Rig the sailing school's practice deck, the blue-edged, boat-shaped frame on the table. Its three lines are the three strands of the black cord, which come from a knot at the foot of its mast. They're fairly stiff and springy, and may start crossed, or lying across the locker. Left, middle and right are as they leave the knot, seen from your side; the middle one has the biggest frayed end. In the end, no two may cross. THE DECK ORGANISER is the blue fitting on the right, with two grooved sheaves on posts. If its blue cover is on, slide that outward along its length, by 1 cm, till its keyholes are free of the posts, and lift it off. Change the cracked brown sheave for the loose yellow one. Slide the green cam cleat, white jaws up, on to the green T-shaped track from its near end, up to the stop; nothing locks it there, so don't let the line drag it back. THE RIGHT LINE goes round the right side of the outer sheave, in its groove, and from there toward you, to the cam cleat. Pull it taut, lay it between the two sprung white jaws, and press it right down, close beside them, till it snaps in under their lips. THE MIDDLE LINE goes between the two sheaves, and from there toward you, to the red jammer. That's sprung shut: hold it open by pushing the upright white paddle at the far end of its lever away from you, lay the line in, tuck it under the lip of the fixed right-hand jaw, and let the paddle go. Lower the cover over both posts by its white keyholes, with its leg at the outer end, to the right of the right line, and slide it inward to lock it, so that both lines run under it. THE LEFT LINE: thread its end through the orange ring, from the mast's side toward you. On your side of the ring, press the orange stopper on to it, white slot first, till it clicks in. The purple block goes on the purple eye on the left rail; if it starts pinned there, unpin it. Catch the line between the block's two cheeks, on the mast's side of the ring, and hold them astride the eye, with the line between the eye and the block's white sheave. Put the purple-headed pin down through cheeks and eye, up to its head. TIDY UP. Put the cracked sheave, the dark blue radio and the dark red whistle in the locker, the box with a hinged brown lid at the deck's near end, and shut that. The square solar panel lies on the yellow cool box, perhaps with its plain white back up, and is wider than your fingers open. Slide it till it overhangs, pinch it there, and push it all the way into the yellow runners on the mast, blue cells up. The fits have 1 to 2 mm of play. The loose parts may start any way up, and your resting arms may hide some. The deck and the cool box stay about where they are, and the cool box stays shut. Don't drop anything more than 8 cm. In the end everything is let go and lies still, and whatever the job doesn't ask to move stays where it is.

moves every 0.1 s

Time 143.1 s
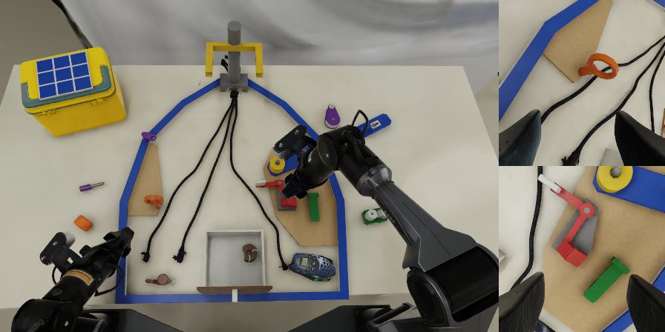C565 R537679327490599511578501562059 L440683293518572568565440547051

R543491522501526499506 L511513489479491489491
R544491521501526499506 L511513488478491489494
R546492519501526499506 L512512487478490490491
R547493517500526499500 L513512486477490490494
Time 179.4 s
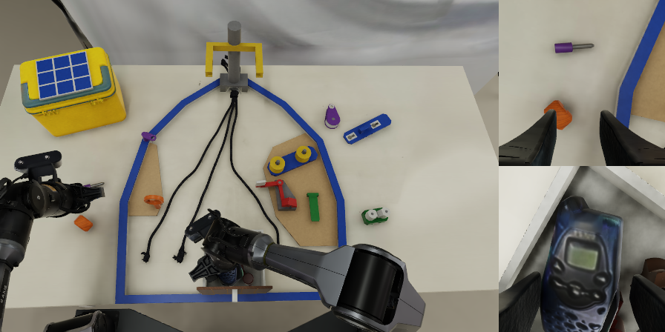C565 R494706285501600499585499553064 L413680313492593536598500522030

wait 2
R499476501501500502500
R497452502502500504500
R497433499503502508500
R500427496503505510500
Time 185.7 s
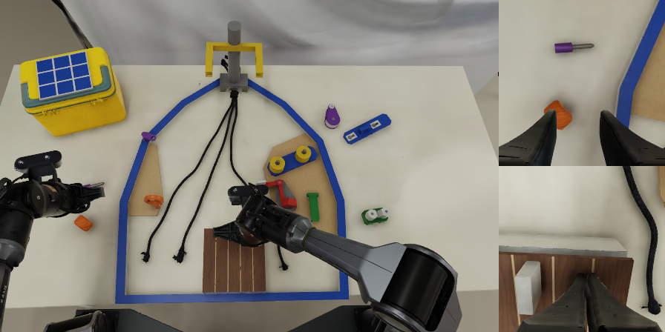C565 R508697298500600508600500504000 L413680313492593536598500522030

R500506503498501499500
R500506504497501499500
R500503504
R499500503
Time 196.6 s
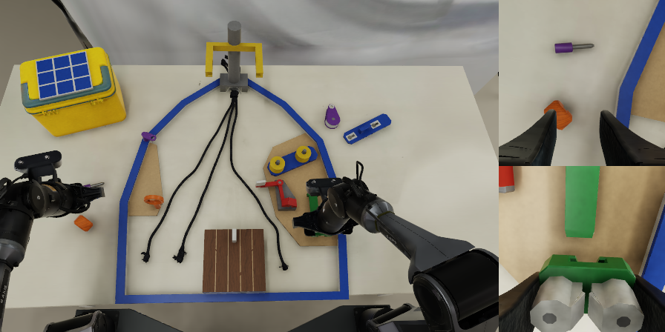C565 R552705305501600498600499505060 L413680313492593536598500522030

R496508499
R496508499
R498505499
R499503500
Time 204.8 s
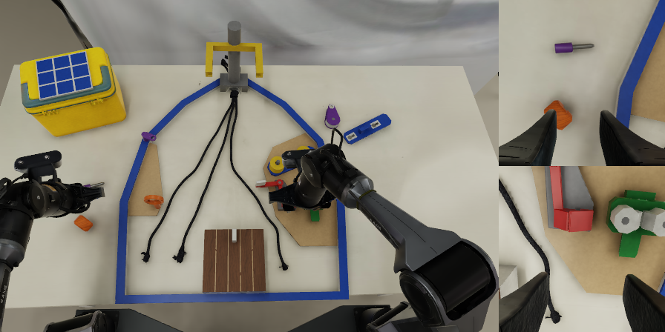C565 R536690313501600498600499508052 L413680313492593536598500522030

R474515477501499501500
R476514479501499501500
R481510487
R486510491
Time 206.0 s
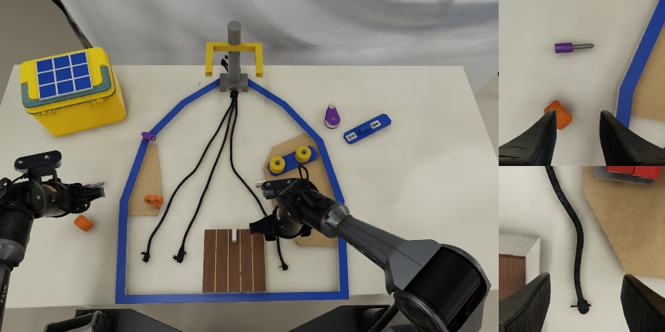C565 R527699301502600498599499512050 L413680313492593536598500522030

R494509498
R495507500
R496505501
R496504502
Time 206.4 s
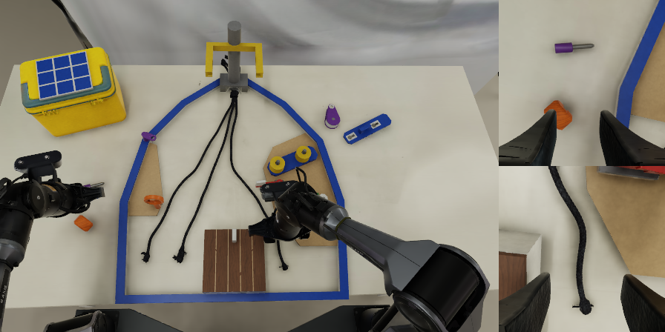C565 R527700300502600499599499512050 L413680313492593536598500522030

R496504502
R497504502
R497502501
R498501500
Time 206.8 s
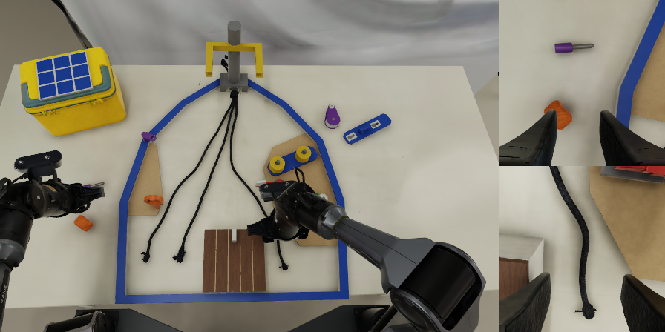C565 R526701300501600499599499511050 L413680313492593536598500522030

hold
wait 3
R500507500500501500495
R500515500500503499495
R500520500500505499495
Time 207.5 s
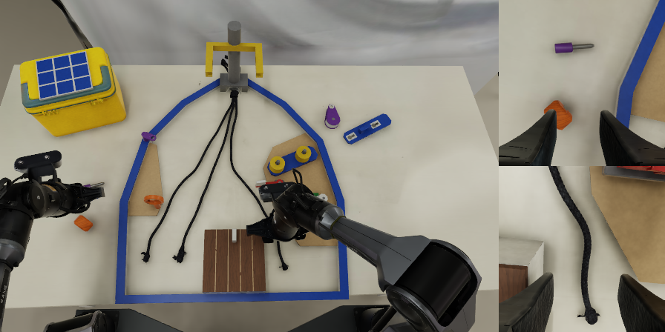C565 R526704300501600499600499509045 L413680313492593536598500522030

R500521500500505500495
R500515500500504500495
R500512501500502500495
R500510500500502500495
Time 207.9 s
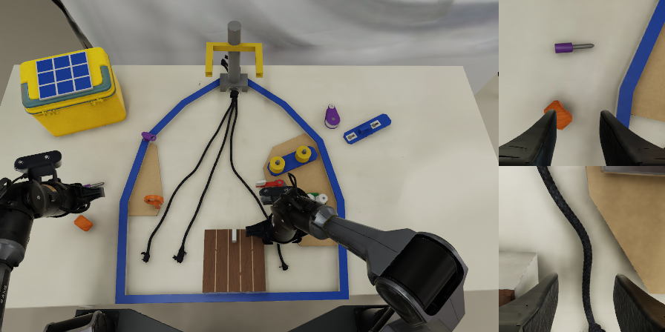C565 R526709300501600498600499505038 L413680313492593536598500522030

R500510500500501500495
R500508499500501500495
R500507500500500500495
R500508499500500500495
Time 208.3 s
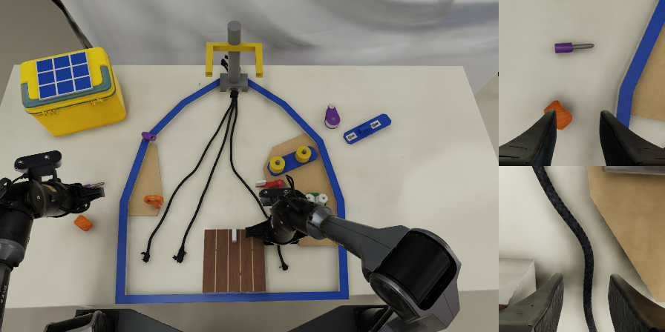C565 R526711300501600499600499504031 L413680313492593536598500522030

R501509499500500500495
R501507499
R501504500
hold
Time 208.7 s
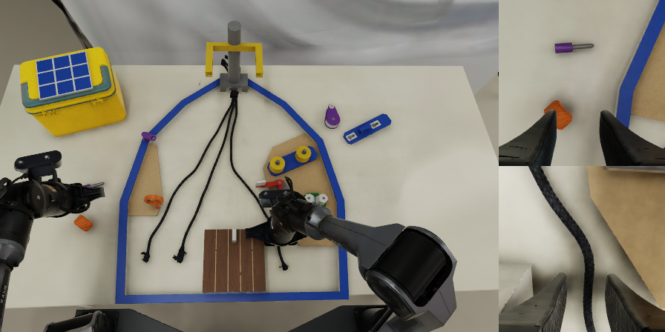C565 R526713300501600499600499503027 L413680313492593536598500522030

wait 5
R500503500
R500505500
R500505500
R501505500
R501505500
R501505500
R501505499
R501505499
R501505499
R501505499
R501505499
R501505499
R501505499
R501505499
R501505499
R501502499
R501500499
R501500499500500499473
R501500499500500499473
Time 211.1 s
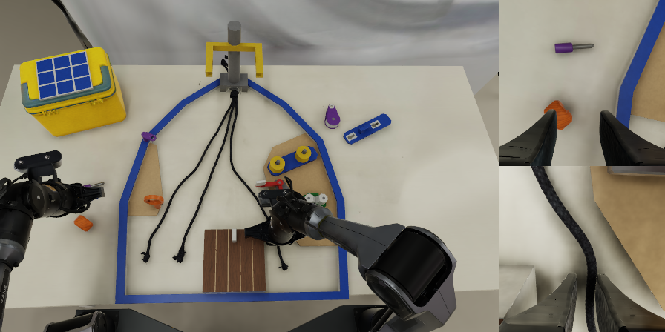C565 R525713301500600500600500503009 L413680313492593536598500521030

R503501498499500499487
R503501497499500499495
R503500497499500499495
R503501498499500499495
R503501498
R503500498
R503500498
R502501498
R502501499
R502500499
R502500499
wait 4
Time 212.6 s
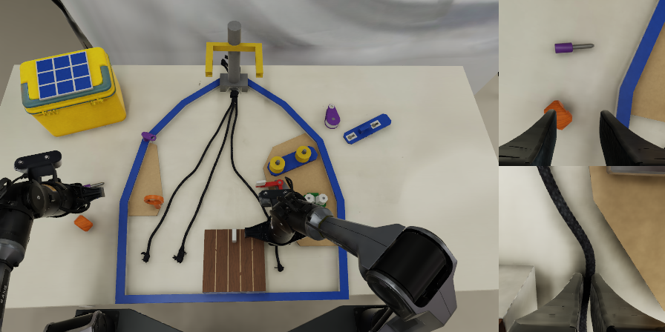C565 R525713301500600500600500503005 L413680313492593536598500521030

R500486499
R499471499
R487452498498495502495
R472436502498489506495
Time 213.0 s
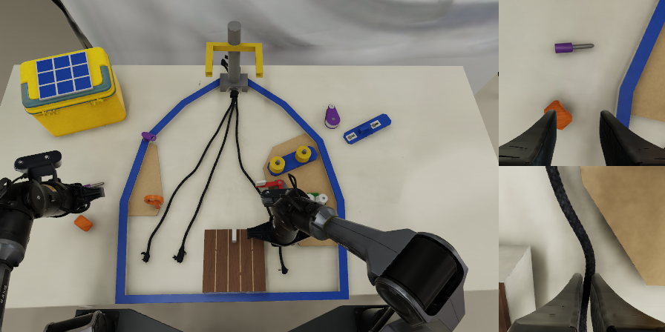C565 R526706299502600495600498504005 L413680313492593536598500521030

R465427502499486509495
R465424499499484512495
R485432499504485513495
R505439500509487514495
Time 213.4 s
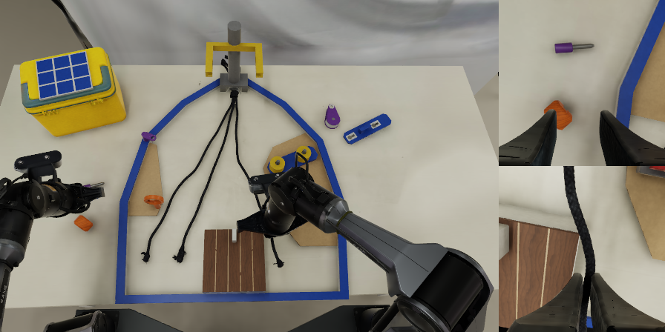C565 R520687299493600494598508518005 L413680313492593536598500521030

R524459506510488508495
R534477508508487502495
R538489507506486497495
R529492505504488497495
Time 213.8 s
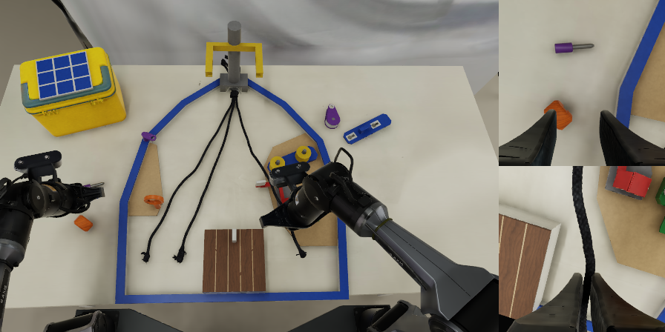C565 R530681303490599500595510529005 L413680313492593536598500521030

R530492507505488496495
R533492509505488496495
R539492512506486495495
R530491510505488496495
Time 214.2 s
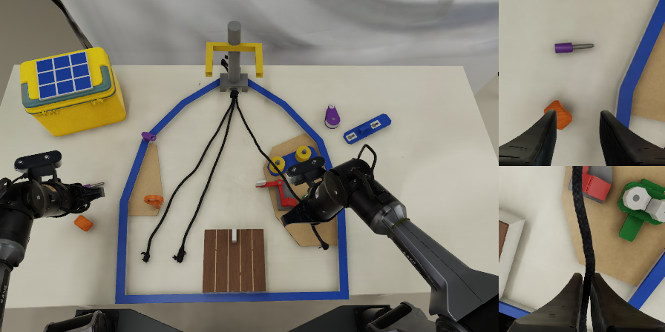C565 R541681306493600503592505539005 L413680313492593536598500521030

R530491512504488495495
R533491515504488494495
R539491518504487492495
R530491515503489493495
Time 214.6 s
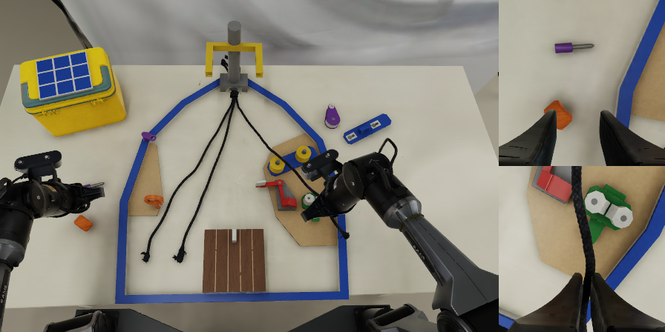C565 R551681312498600506588499548005 L413680313492593536598500521030

R530491517503489493495
R534491520503489492495
R540491524503487491495
R531491519503490492495
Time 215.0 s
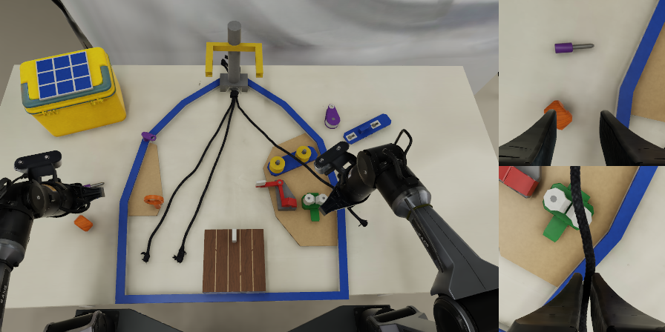C565 R559681317502600508583494556005 L413680313492593536598500521030

R531490522502489493495
R533489525502489493495
R538489530502487492495
R530489524502490493495
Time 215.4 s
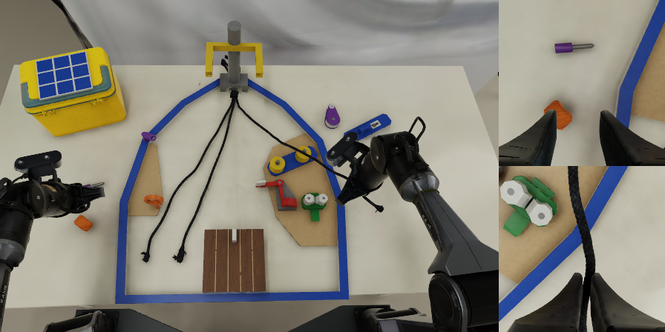C565 R569681325506599509575489565005 L413680313492593536598500521030

R530489526502490493495
R533488530502489492495
R538487534503488491495
R531487527503490493495
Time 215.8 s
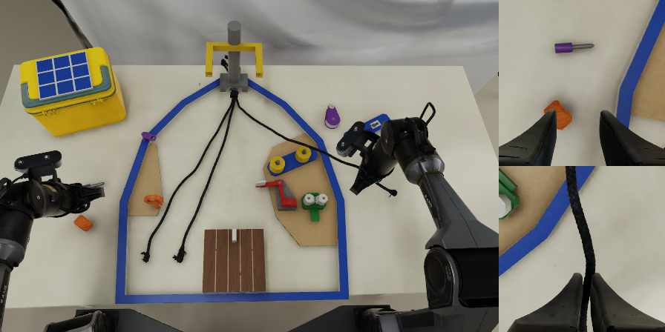C565 R577681333510599510567486573005 L413680313492593536598500521030

R531492526501490494495
R534497528499490495495
R538501531498489495495
R536510525495490498495
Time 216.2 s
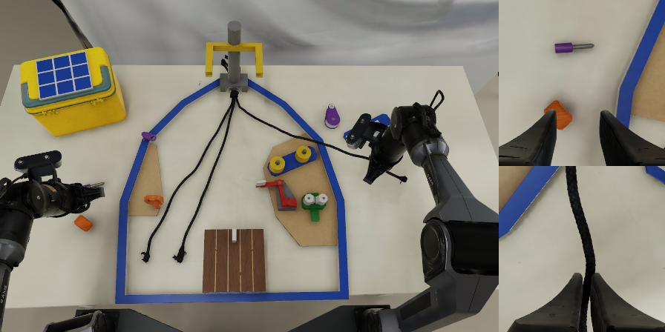C565 R584684340511599508560487579005 L413680313492593536598500521030

R533517518493491500495
R528518512492493501495
R523517507494496502495
R519513503497498502495
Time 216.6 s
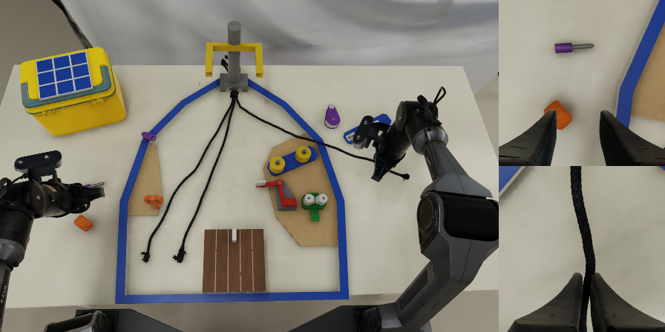C565 R590694345508600500553496585005 L413680313492593536598500521030

R517510501498499502495
R515503503
R515503502
R516502502501499499495
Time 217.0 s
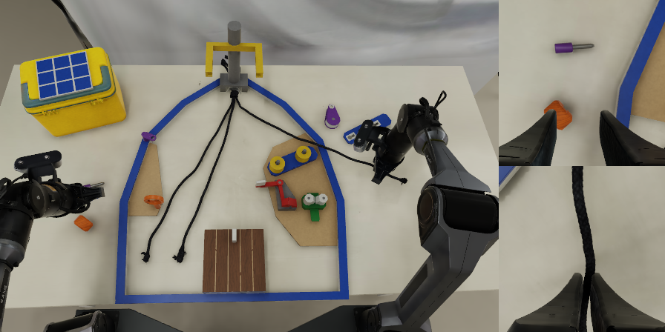C565 R591699344503600496553501585005 L413680313492593536598500521030

R516503502
R516503501
R516502501500500498495
R516502501
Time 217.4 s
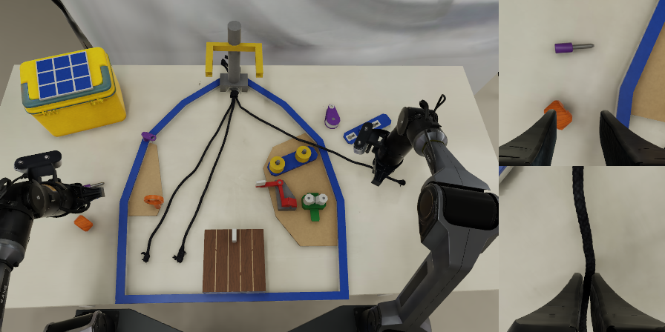C565 R591702344502600496553503585005 L413680313492593536598500521030

R516502500500500499495
R516500501
R516497501
R515495501
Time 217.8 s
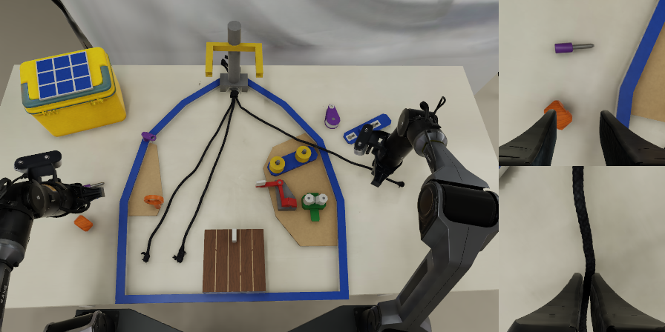C565 R592704344500600495553504585005 L413680313492593536598500521030

R515494501501499497495
R515494501501499497495
R515494501501499497495
R514494501501500497495
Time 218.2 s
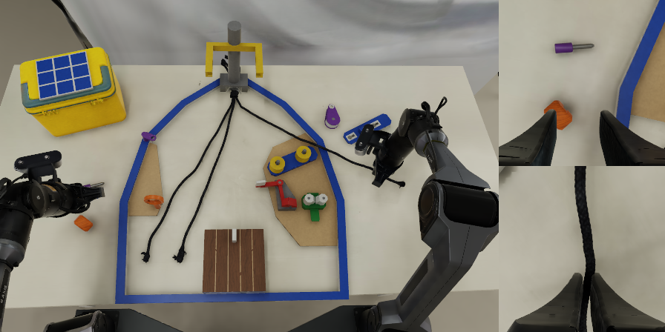C565 R592704344500600495552504585005 L413680313492593536598500521030

R512495500
R511495500
R511495500
R511495500
R511495500
R511495500
R511495500
R511495500
R511495500
R511495500
R500495490498504495495
R489496479497507493495
R489496479497507493495
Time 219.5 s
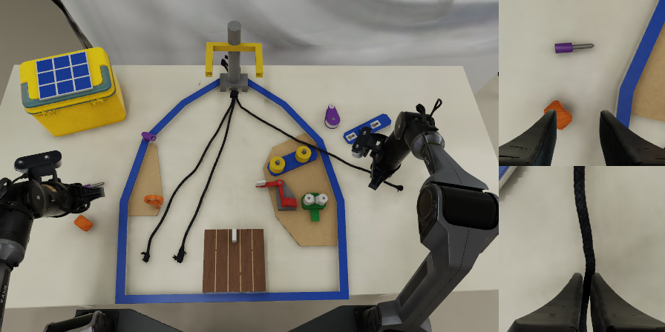C565 R591704342501600494555504583005 L413680313492593536598500521030

R484495477497508493495
R480494476497509493495
R482494479498508494495
R479493477498511495495
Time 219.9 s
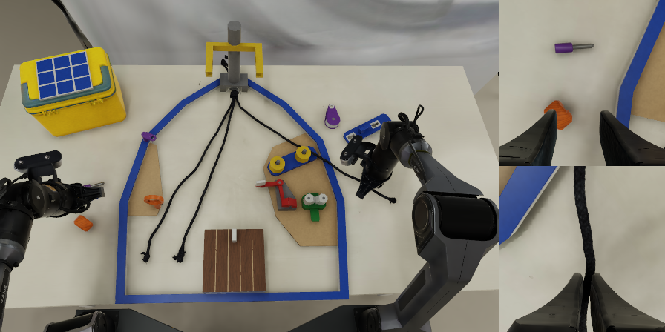C565 R585704334507599490564504577005 L413680313492593536598500521030

R475491475499515497495
R477492478500513498495
R474491478500516499495
R470491477501518501495
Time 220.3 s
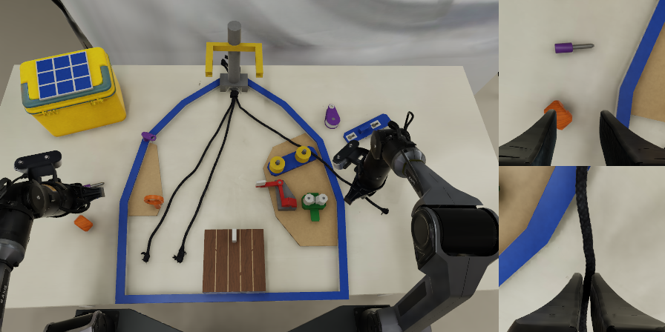C565 R578702327508599490577501564005 L413680313492593536598500521030

R464490475501523502495
R460489475501524502495
R457490477500525502495
R456491479500525502495
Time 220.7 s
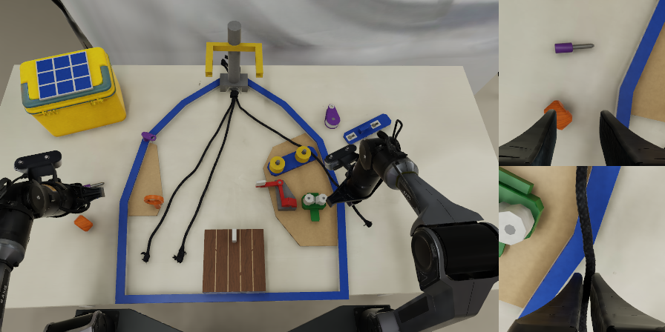C565 R569699321505599491591499542005 L413680313492593536598500521030

R466493483499517502495
R467494485499515502495
R467494487499514502495
R466495487499515503495
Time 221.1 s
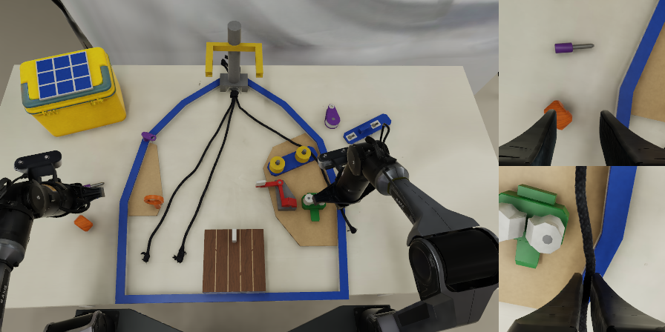C565 R562698319504600492597498524005 L413680313492593536598500521030

R472495488499510503495
R475495489498508503495
R476496490498507502495
R475496491498507502495
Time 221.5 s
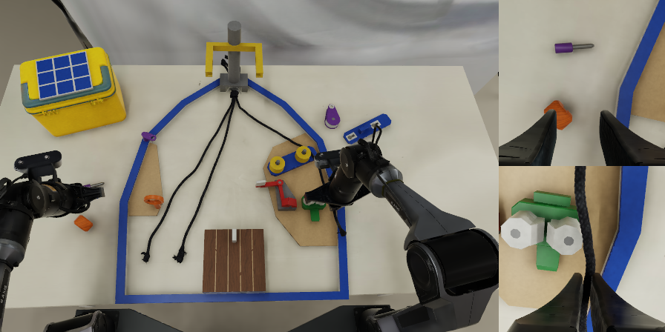C565 R559698318503600493599498515005 L413680313492593536598500521030

R475496491498506502495
R476496491498506503495
R477496492498506503495
R477496492498506503495
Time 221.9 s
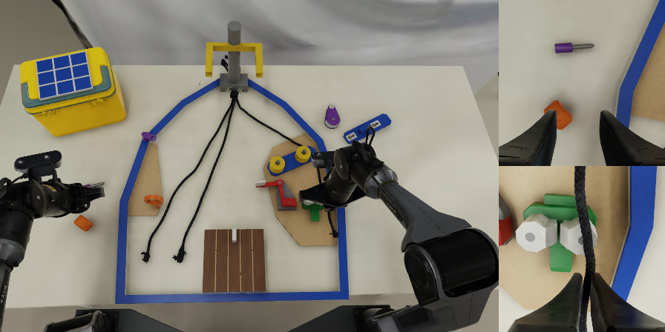C565 R555698317502600493600498506005 L413680313492593536598500521030

R478496492498504502495
R481496492498502502495
R483496492498500503495
R485497493498499503495
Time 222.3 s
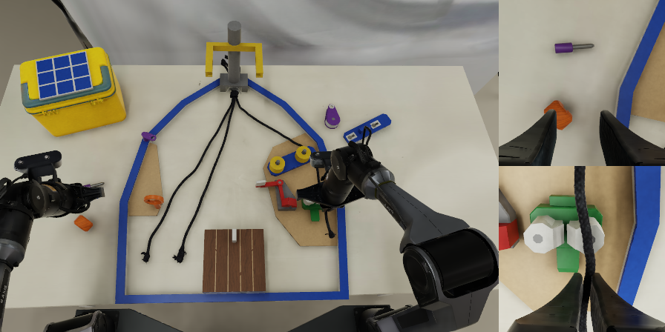C565 R554698317502600493600498502005 L413680313492593536598500521030

R485497493498499503495
R485496493498499503495
R488497493498499502495
R492497494
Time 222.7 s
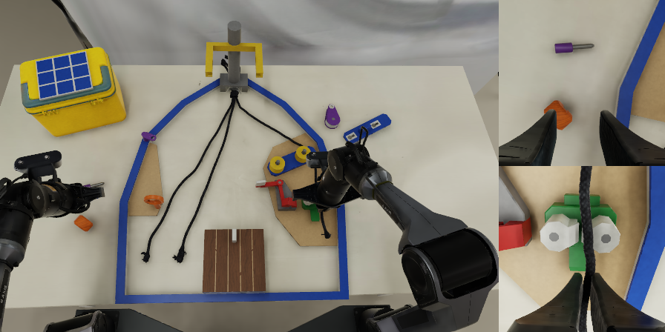C565 R551698317500600493600500503005 L413680313492593536598500521030

R496498494
R498498495
R500499495
R500500495
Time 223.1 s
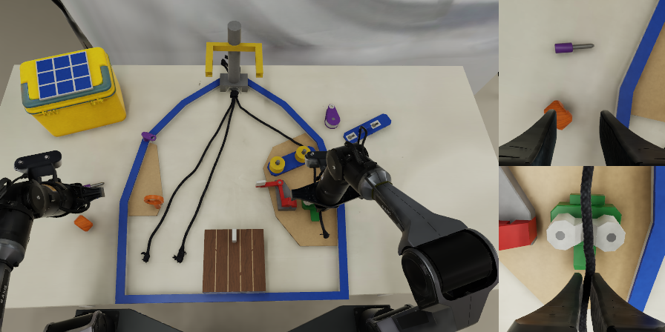C565 R550697317500600493600500503005 L413680313492593536598500521030

R500500495
R500500495
R501500495
R501501495
R501501495
R501501495
R501501495
R499505492
R497509489
R497514489500500500495
R498518489503500500495
R499520490504500499495
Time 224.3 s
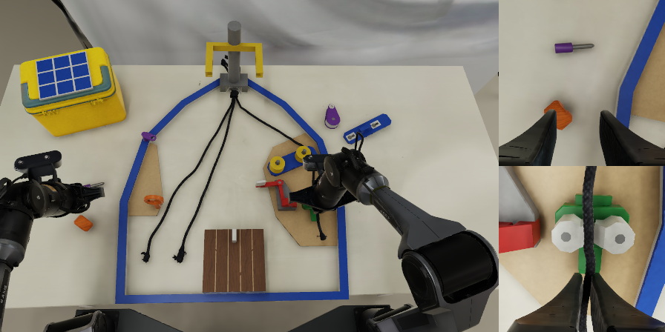C565 R549700316499600497600501502005 L413680313492593536598500521030

R500520491504500499495
R502516491
R503515491
R504517492499498498495
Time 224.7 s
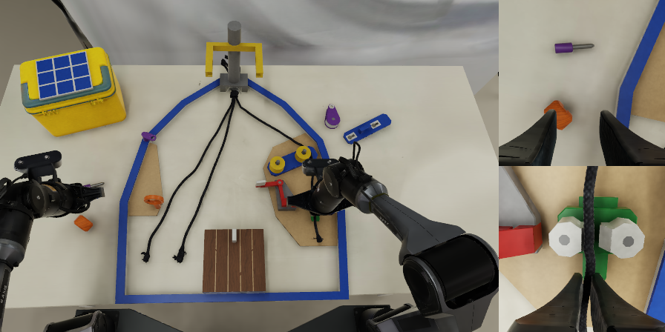C565 R548702316498600502600502501005 L413680313492593536598500521030

R503517492498498498495
R503518492498498498495
R503519492497498498495
R503521492497498498495
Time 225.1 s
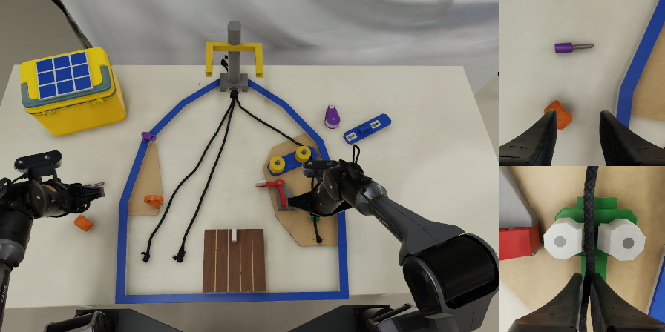C565 R549704316498600504600502501005 L413680313492593536598500521030

R502519492497498498495
R502518492497498498495
R501517492496498498495
R501516492496497498495
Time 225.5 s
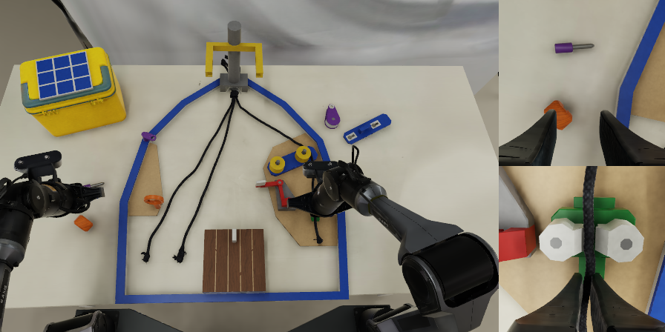C565 R549704316499600504600501500005 L413680313492593536598500521030

R501516492496497499495
R500515492497497499495
R500515492497497499495
R500515492496497499495
R500515492496497499495
R500515492497497499495
R500515492497497499495
R500515492496497499495
R500515492496497499495
R500515492497497499495
R500515492497497499495
R500515492496497499517
R500515492496497499517
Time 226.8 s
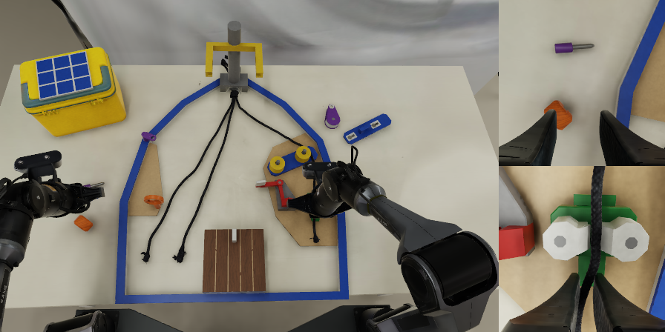C565 R549705315499600503600501501009 L413680313492593536598500521030

R500514493497498499512
R501504509503500500500
R501498517507501501500
R501497516506501501500
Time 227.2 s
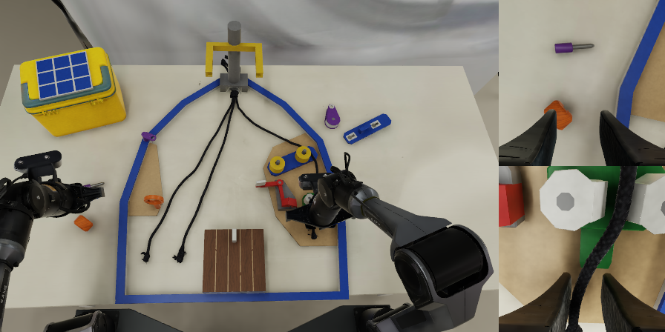C565 R549710309501600494600500504021 L413680313492593536598500521030

R501497514505501501500
R501497510504500500500
R500498507
R501499504
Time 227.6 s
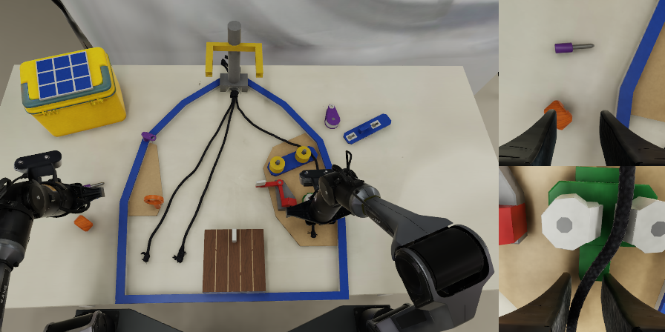C565 R549709312500600498600500504021 L413680313492593536598500521030

R500499502
hold
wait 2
R500498502500500500496
R501497505
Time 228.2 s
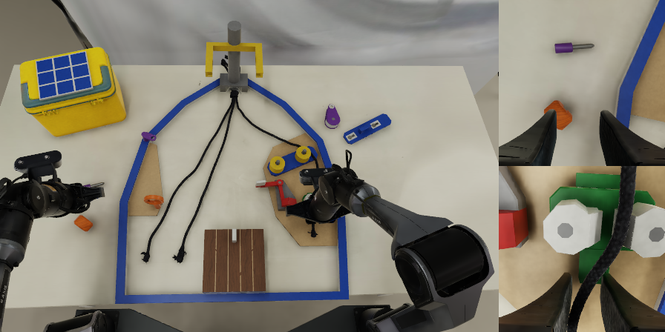C565 R549709313500600499600500504019 L413680313492593536598500521030

R502497506
R503497505499500500495
R503497504498500500495
R503498503
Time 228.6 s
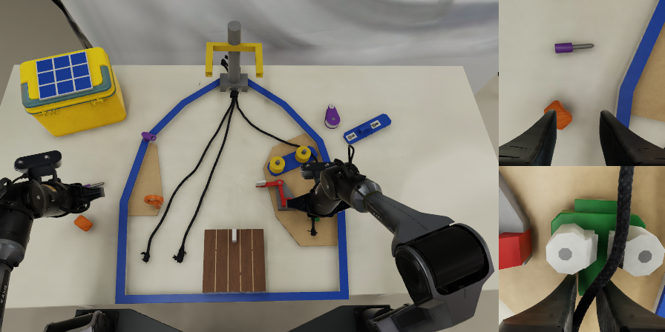C565 R549707316499600501600501503014 L413680313492593536598500521030

R502499499
R501500497
R501500496
R501501496
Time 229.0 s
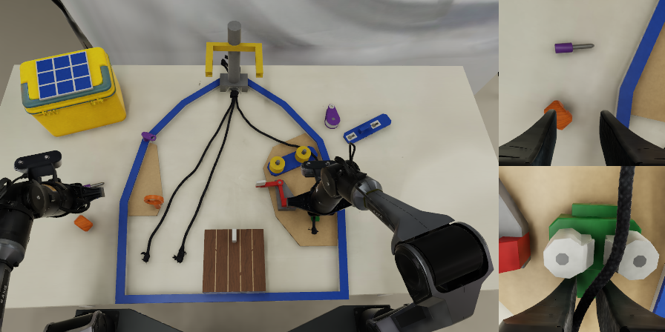C565 R549707317499600501600501502014 L413680313492593536598500521030

R501501496
R500501496
R500500497
R500501497
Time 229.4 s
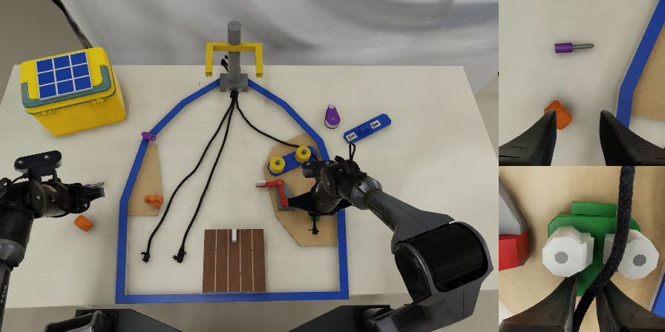C565 R550707317500600500600500504014 L413680313492593536598500521030

R500501498
hold
hold
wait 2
R500499498500508500510
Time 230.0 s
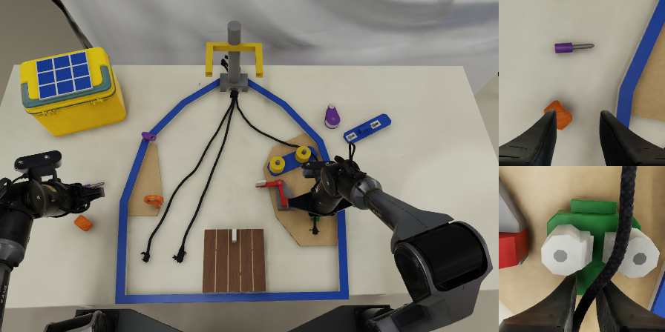C565 R550707316500600499600500504013 L413680313492593536598500521030

R500498497500516500510
R500494498500515500506
R500490499501510500500
R499490500501504500500
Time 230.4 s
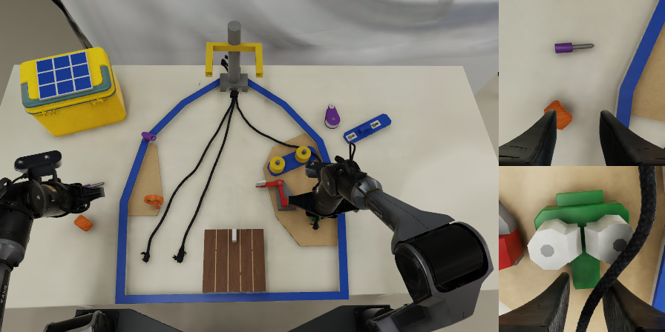C565 R550707315501600497600499491023 L413680313492593536598500521030

R498492502
R498494503
R498495504503501501500
R498495504503501501500
